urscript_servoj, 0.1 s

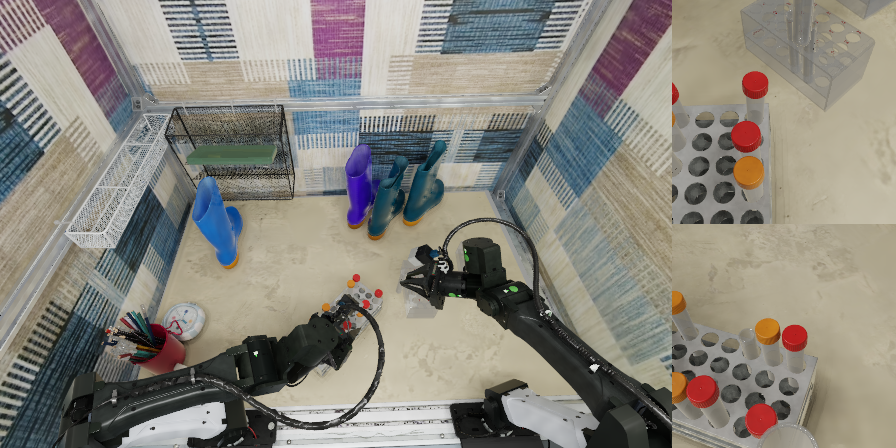R joints 15 62 43 -19 -43 -28, 264 -112 205, 37 81 -47, 91 -42 -2, 14. L joints -71 55 41 -21 -21 -13, 160 30 204, 58 -61 -54, -73 -69 0, 35. Camera -107 58 887, 63 -1 -78, -3 -100 -1
servoj([0.2674, 1.0855, 0.7523, -0.3278, -0.7426, -0.4845]) # right
rq_move(216) # right
servoj([-1.2471, 0.9604, 0.7173, -0.3613, -0.3663, -0.2277]) # left
rq_move(158) # left

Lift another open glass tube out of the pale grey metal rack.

servoj([0.1961, 0.9863, 0.6277, -0.2511, -0.6598, -0.4106]) # right
rq_move(227) # right
servoj([-1.4412, 0.9560, 0.6499, -0.4361, -0.7285, -0.5353]) # left
rq_move(156) # left
